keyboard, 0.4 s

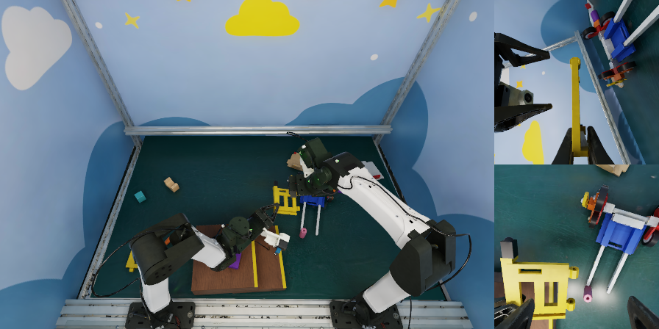R 178 703 455, -13 93 34, 99 10 10, 91. L 85 744 418, 70 5 71, -26 95 19, 12. Camera 892, -1 78 63, 100 1 0

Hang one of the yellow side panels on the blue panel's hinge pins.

R> d30 r4 s8 i15 e4 l3 L> x12
